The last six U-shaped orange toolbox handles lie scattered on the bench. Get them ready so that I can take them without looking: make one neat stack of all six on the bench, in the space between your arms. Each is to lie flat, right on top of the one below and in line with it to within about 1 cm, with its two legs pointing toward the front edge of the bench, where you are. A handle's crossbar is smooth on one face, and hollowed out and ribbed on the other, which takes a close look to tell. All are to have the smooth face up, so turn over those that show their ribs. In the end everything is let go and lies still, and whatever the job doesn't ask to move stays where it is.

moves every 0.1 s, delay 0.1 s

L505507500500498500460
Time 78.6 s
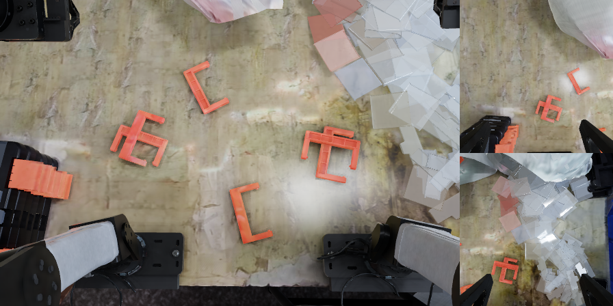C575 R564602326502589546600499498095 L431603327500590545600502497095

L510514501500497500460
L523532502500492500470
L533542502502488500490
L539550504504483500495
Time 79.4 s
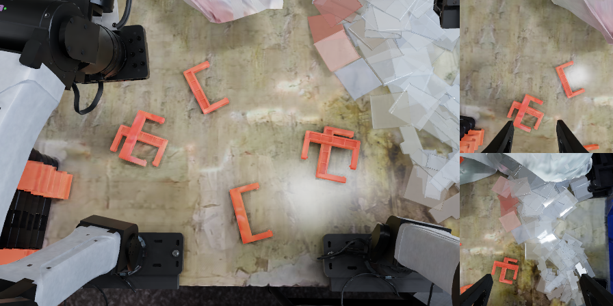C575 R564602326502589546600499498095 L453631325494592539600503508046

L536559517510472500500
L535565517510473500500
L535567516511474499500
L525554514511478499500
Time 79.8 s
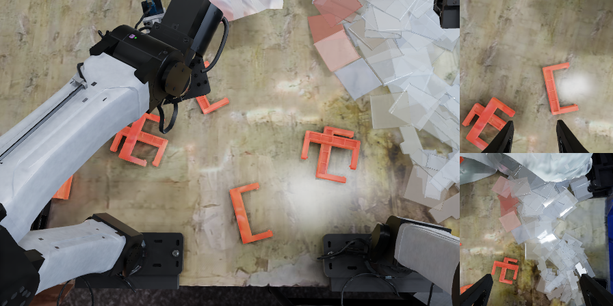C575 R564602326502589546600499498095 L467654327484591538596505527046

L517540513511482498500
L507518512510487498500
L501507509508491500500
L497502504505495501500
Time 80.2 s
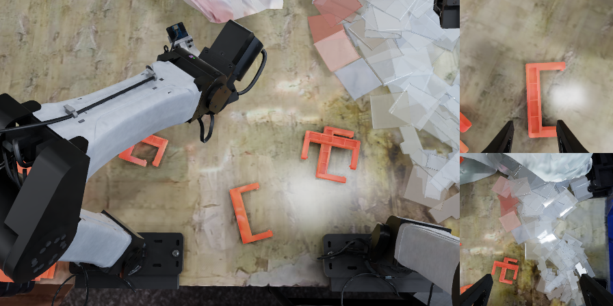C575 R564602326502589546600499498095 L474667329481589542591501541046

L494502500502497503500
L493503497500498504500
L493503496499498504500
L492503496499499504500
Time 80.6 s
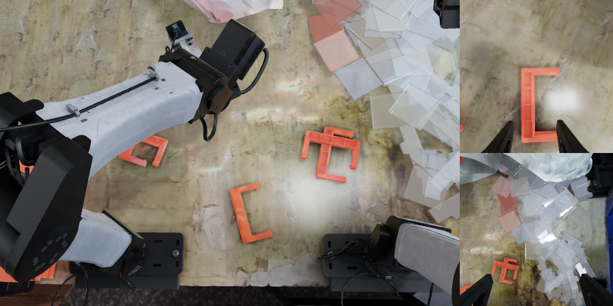C575 R564602326502589546600499498095 L474667331481588544590497543046

L493503496499499504500
L494503496499499503500
L496502497
L498502497
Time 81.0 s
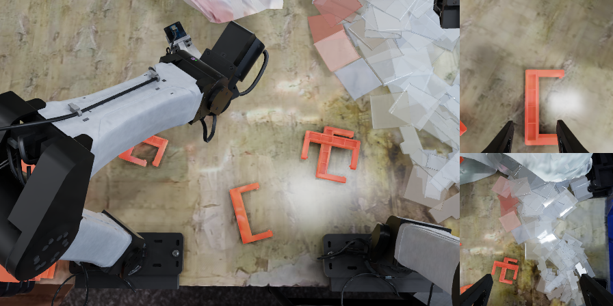C575 R564602326502589546600498498095 L473667331479587545590499544046

L499501498
hold
hold
hold
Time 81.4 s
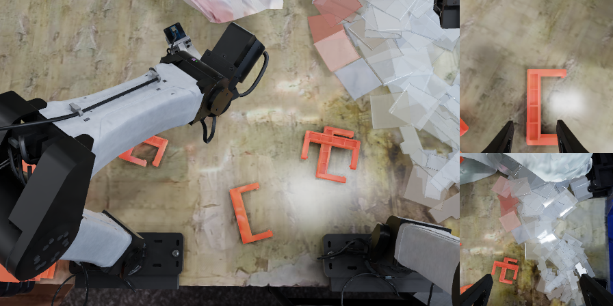C575 R564602326502589546600499498095 L473667330478587544590500544046

hold
L501503499
L501505497
L501509497
L501511498500501500500
L502511500
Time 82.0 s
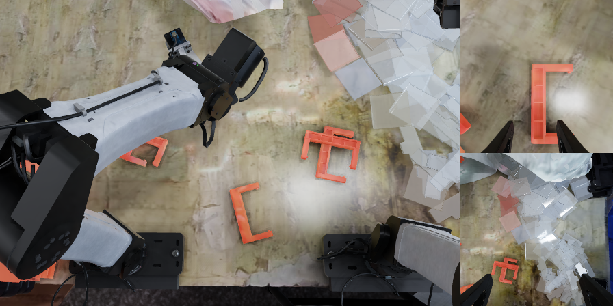C575 R564602326502589546600499498095 L472670328477588542590503544046

L504507503
L505506505503501498500
L505505506503500498500
L504507505503500498500
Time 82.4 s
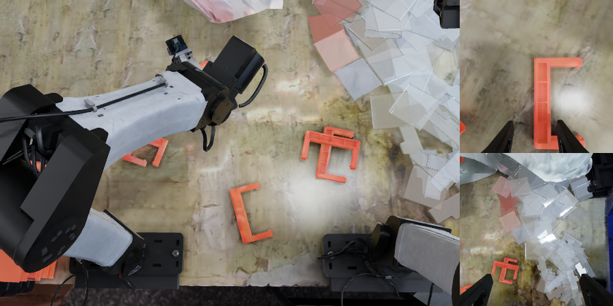C575 R564602326502589546600499498095 L472673327476588542590504544046

L504507505503500498500
L504503505503500498500
L505500506503500498500
L505498506503500498500
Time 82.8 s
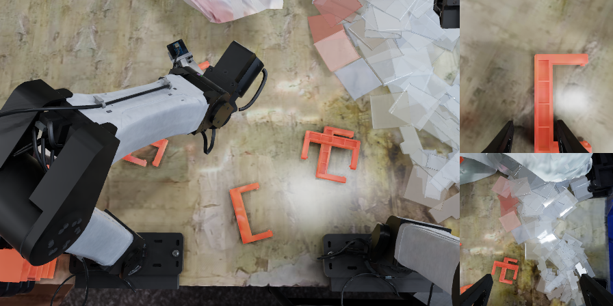C575 R564602326502589546600498498095 L471675327476588542590503544046

L504498506
L504498505
L503498505
L503498504
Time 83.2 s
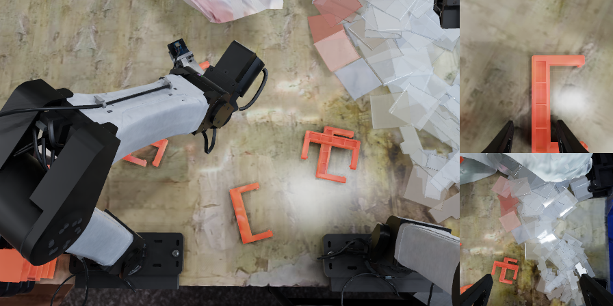C575 R564602326502589546600498498095 L472675328477587543590502544046

L502498503
L501499502
hold
hold
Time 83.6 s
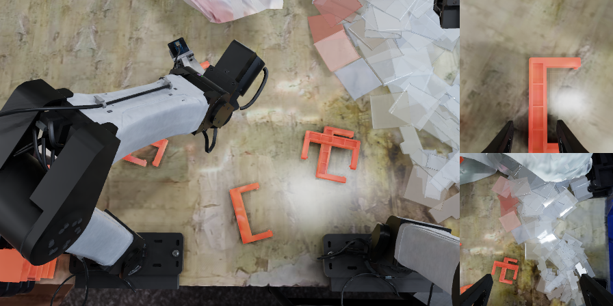C575 R564602326502589546600498498095 L472675328478587544590501544046

hold
hold
L500500500500500500460
L500499500500500500460
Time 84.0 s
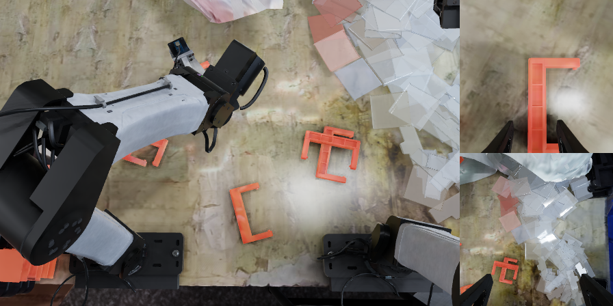C575 R564602326502589546600498498095 L473675328478587544590501544036

L500499500500500500474
L500500500500501500483
L500500500500500500483
L500499500500500500483
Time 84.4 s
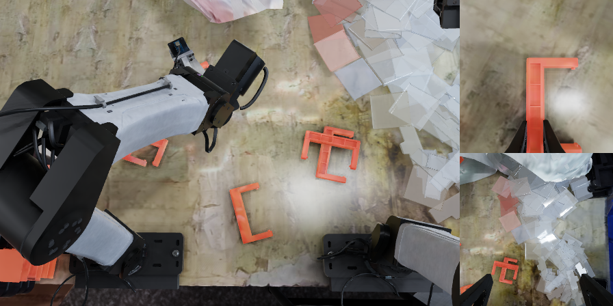C575 R564602326502589546600498498095 L473675328478587544590501544018

R497502508503502503460 L500496500
R494504517506504507460 L500492499
R484508538513508517470 L501480498500501498490
R475509555520510526490 L503468498501502496490
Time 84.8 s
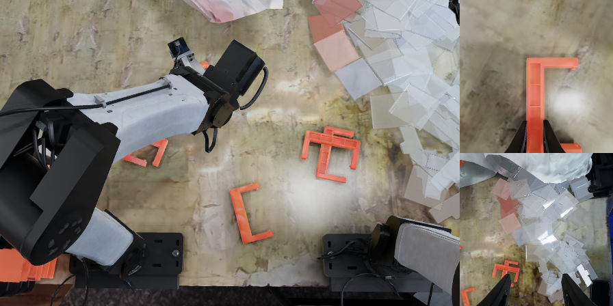C575 R564604328501588548600501495054 L472675328478587544590501544018

R461508568526511537495 L509450497503507484490
R453502574530512544500 L515439495504511473490
R443493568531508552500 L520437490504518460490
R438483560532505556500 L523442485502523453490
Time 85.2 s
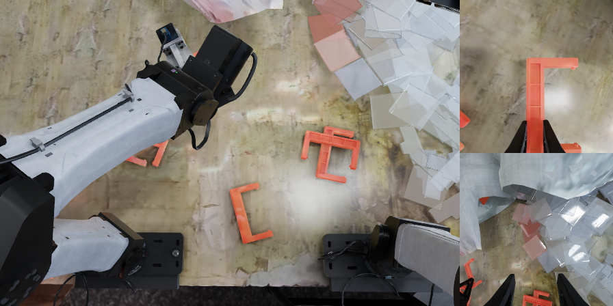C575 R554615344482577561593534485047 L474659328494586550590483539018

R434475540528498559500 L529451480501529450490
R431470523525492560500 L538451480501533446490
R431466497520485558500 L545446481503535443490
R432466477516479555500 L547437481506536440490
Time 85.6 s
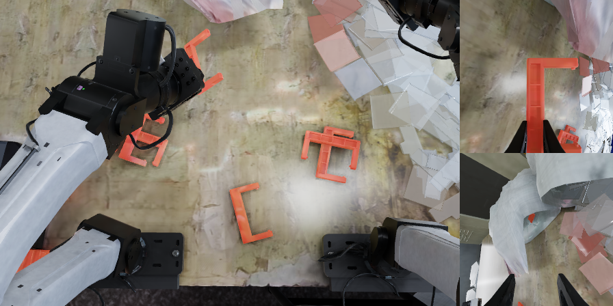C575 R536622354451547574560579489047 L476644326540577549578443526018

R438466455511473549500 L548430479508537439490
R444466441509470543500 L545423477510538438490
R452470431506468534500 L540430478510533447490
R456474424505468528500 L534440479509528457490
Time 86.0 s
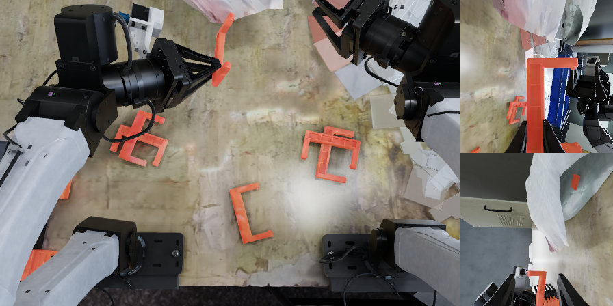C575 R519624342423514562516599497047 L486631323584541535540409511018

R463476434505472520500 L526452480509521471490
R469479445505477514500 L521460483509516480490
R478479466506485508500 L516468485509513488490
R485483481506491504500 L511478488507510492490
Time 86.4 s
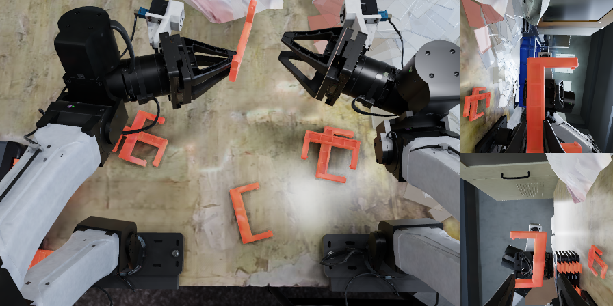C575 R507622324409497541496600497047 L493622320596515523514401505018

R492488491505495502500 L506485490506507495490
R496491495504498501500 L504490491505506496490
R497492496504498501500 L503492490504506497490
R497493496503498501500 L503492491504506498490
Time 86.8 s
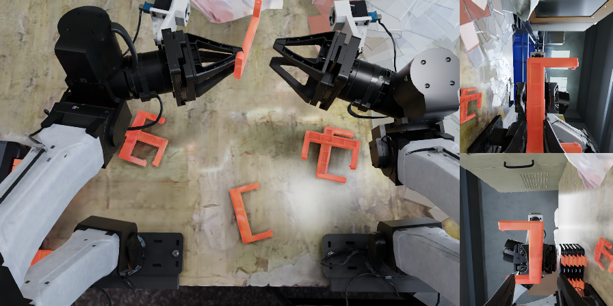C575 R505620322407495536493600498047 L494619320597511522511401502018

R498493497504499501500 L503493491505506498490
R498494497503499500500 L502493492504505498490
R498495497503499500500 L501495494504504499490
R499497498 L501497496502503499490
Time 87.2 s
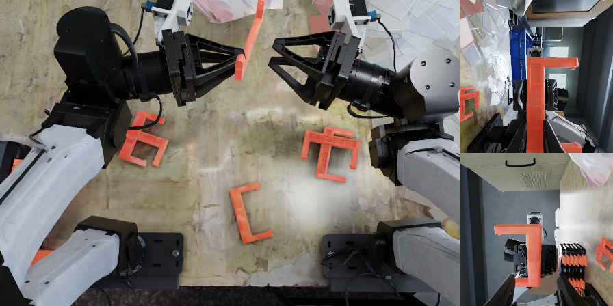C575 R504619321407494536493600499047 L495618318598509518509400500018

R499498499 L500499498
hold
hold
hold
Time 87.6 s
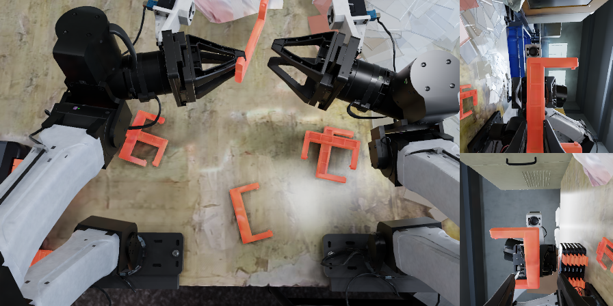C575 R504618321407493535493600500047 L495617317598508516508400498018

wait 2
R498498502
R496497504
R493496506
R492497509500502499500
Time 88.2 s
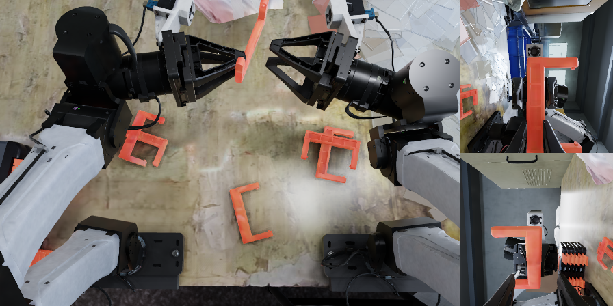C575 R503617320406493534493600502047 L495617317598508516508400498018

R492499511499503499500
R494501512498504499500
R494502512498504500500
R494503512497504500500
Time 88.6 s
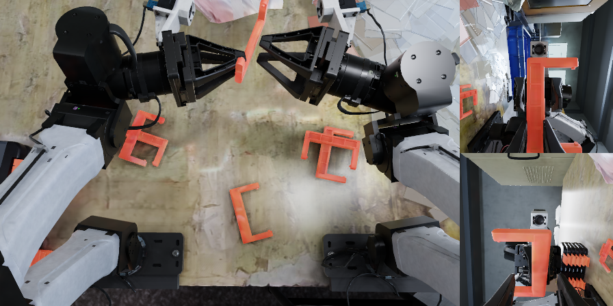C575 R500616321406493532493600504047 L495617317598508516508400498018

R493504512497503500500
R496503511497504500500
R498503510497504500500
R500504509498504500500
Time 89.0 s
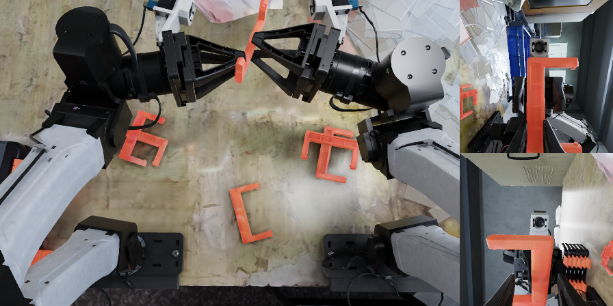C575 R498616322406493533493600503047 L495617317598508516508400498018

R501504508498503499500
R501504508498503499500
R501503507498503500500
R501503506498502500500
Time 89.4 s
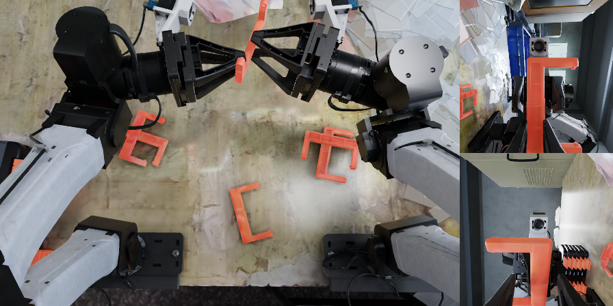C575 R498616323406493534494600503047 L495617317598508516508400498018

R501503504
R501501502
hold
hold
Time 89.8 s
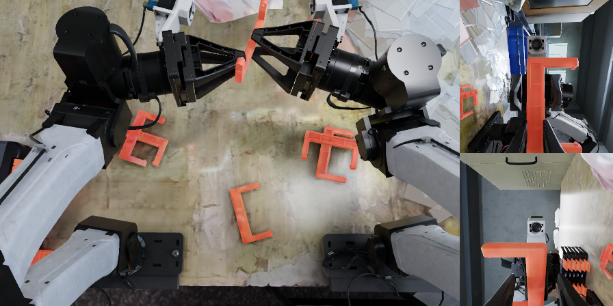C575 R498617324407494535494600502047 L495617317598508516508400498018

hold
R500500500500500500460
R500500500499500500460
R500500500499500500474
R500499500500500500483
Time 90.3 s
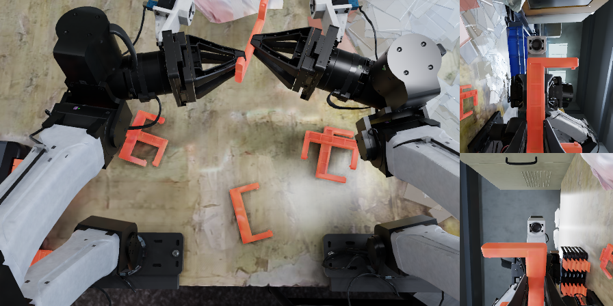C575 R498617324407494535494600502018 L495617317598508516508400498018

R500500500500500500483
R500499500500500500483
L500500500500500500529
L500500500500500500529
L500500499500500500524
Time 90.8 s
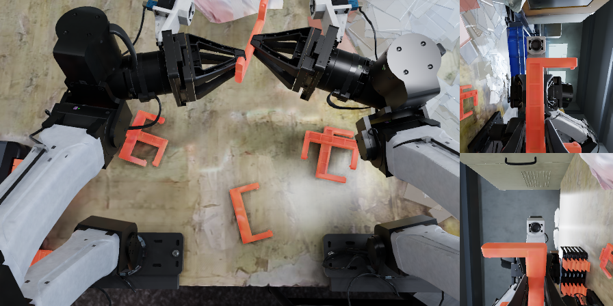C575 R498617324407494535494600501018 L495617318598508516508400498033

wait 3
R502499498 L497498501
R504499498 L494498502
R509501495 L486499507501499501500
R513503493501500498490 L478499511501498502500
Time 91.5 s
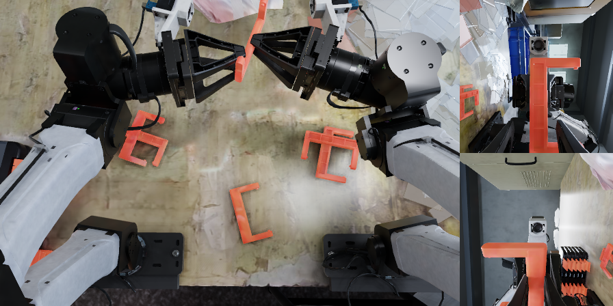C575 R498617324407494536494600501018 L494618318598509517509400499046

R514509490504499492490 L472509525503492509500
R511516487506498486490 L470519535505488516500
R504527487510497478490 L469540538505485529500
R499534490512496472490 L465558538504482540500
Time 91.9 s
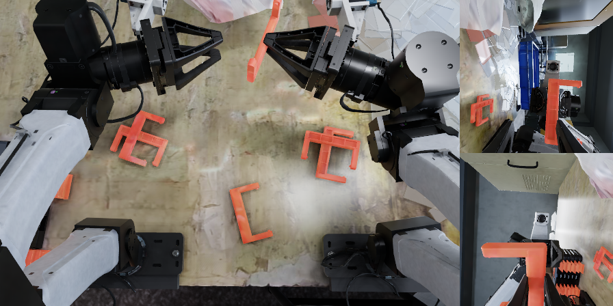C575 R502616323407498538501600509018 L485621327594517528519402497046

R496539493515494465490 L459570524502487551500
R495544492517492460490 L452575513500493558500
R494551489519489454490 L444571496497503561500
R494557486520485449490 L440566483493510562500
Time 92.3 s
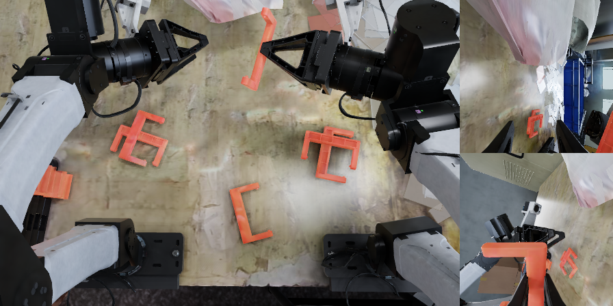C575 R501621323409520537531591527018 L475640335573555540560420500046

R496560485521480446490 L437557469488519560500
R499563485520477444490 L435549460484525558500
R502563484519473444490 L437540455480530553500
R504559485517469445490 L439534452478533548500
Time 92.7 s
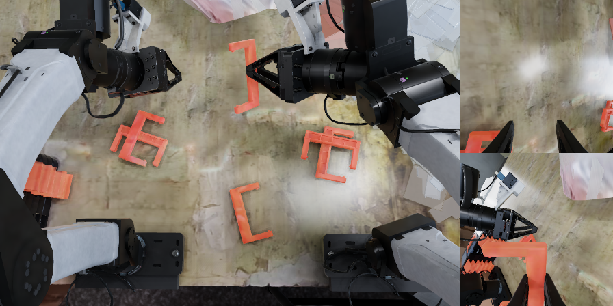C575 R497633321422555530561558553018 L459657329536590525593465492046

R506555486515465447490 L450525460480528536500
R507552487512462448490 L462518469484522526500
R508552486508459450490 L477509482490514516500
R509553486504457451490 L487505489494508509500
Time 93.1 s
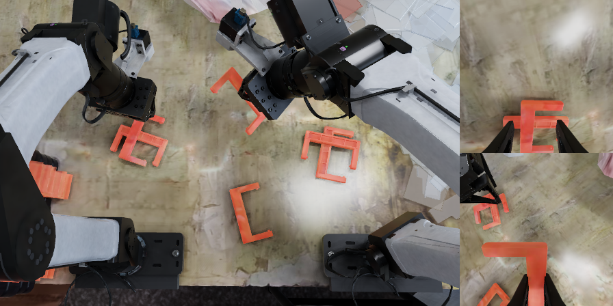C575 R494647319449584519557516581018 L445666319506600504596496471046

R511556486500456454490 L493502492496504505500
R512558484496456457490 L497502493496502503500
R514550485494464465490 L498502493496501502500
R514541486493472473490 L499502493496500501500
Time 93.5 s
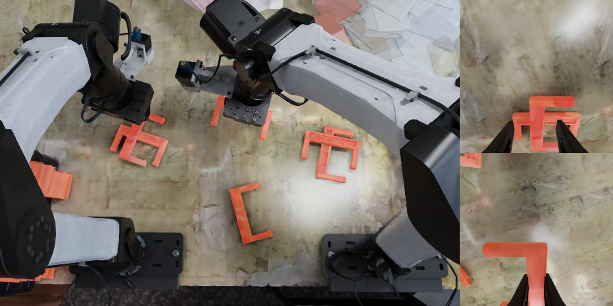C575 R492663318484598507521496598018 L443666319501600503594500466046

R514525488494483483490 L500502494496500501500
R512515489495490490490 L500501495
R510509488495495494490 L500500497
R509508488495497495490
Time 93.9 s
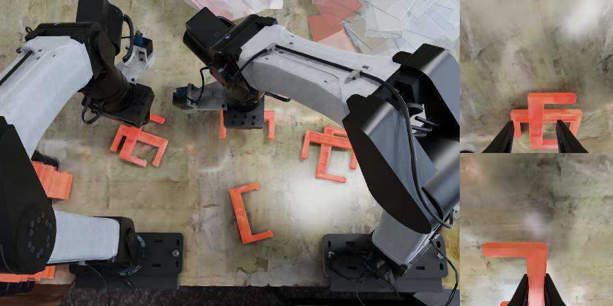C575 R493669318497600505504495600018 L443667317500600500594500465046

R508508487494498495490
R508508487494498495490 L500499502
R507508487494498496490 L500499502
R507508488494498496490 L500499502
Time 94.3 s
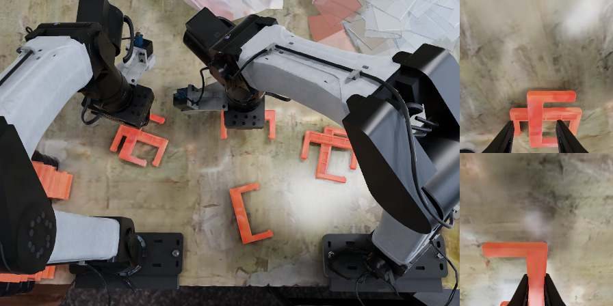C575 R494670317498600504502496600018 L443667316499600499594500465046

R506507490495499496490 L500499502
R505505492496499497490 L500499502
R503502495 L500499502
R501501497 L500499502
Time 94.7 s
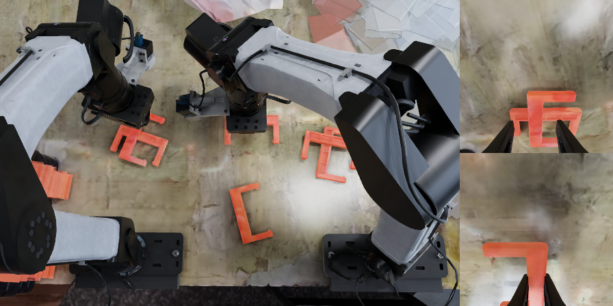C575 R495671315501600500501500600018 L443667316499600499594500465046

L500499502
L500499502
L500499502
hold
hold
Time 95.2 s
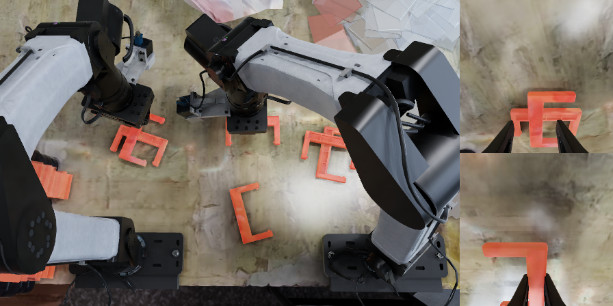C575 R496671314502600500500500600018 L443667317499600499594500465046

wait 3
R499502500 L500503499
R500505500 L500505497501499499500
R500508501 L499509497
R499509502 L499512496
R498509503 L500513495
R498508503 L500513496
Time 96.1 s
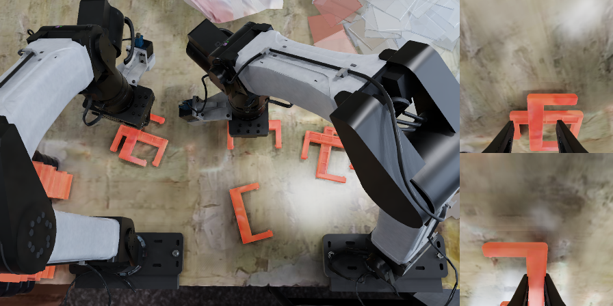C575 R496674313503600498500502600018 L443668317499600500594501466046

R497506503 L500511496
R497505504 L500511497
R497504504 L500513497
R498504503 L500512496
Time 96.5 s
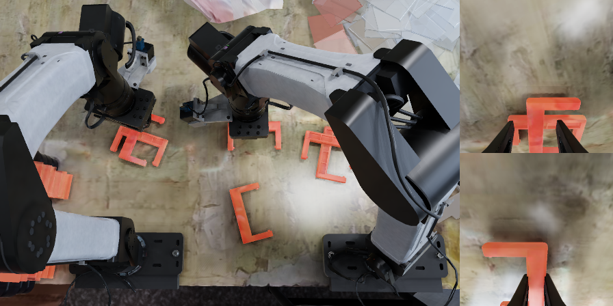C575 R496675313502600499500501600018 L443670317499600501594501466046

R498503503 L500510496
R498502503 L500507496
R498502503 L500506496
R499502502 L500506495
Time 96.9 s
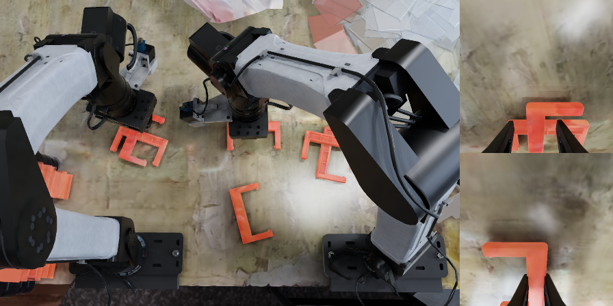C575 R496676314502600499500501600018 L443672317499600501594501466046

R499502502 L500505495
R499502502 L500504496
R499502502 L500502498
R500502502 L500502499
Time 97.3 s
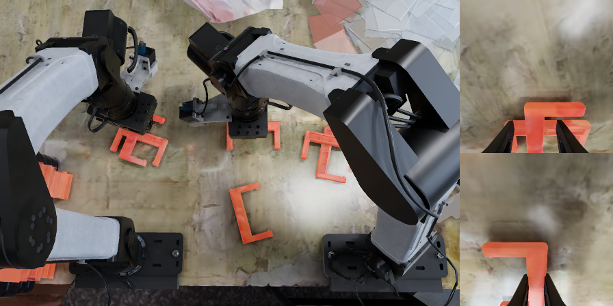C575 R496676314502600499500501600018 L443673316499600500594501466046

R500501501
hold
hold
hold
R501501500500500500529 L500500500500500500460
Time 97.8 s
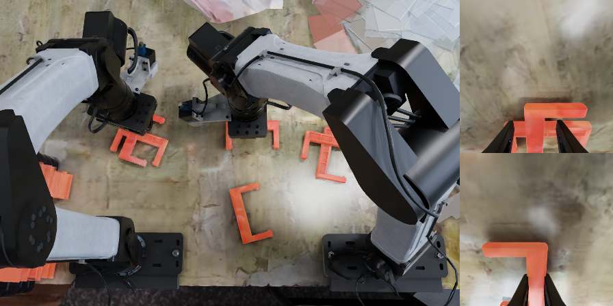C575 R496676314501600500500500600018 L443673316499600500594501466046

R501501500500500500529 L500500500500500500460
R501500500500500500524 L500500500500500500475
R500497501 L500500500500500500483
R500497501 L500500500500500500483
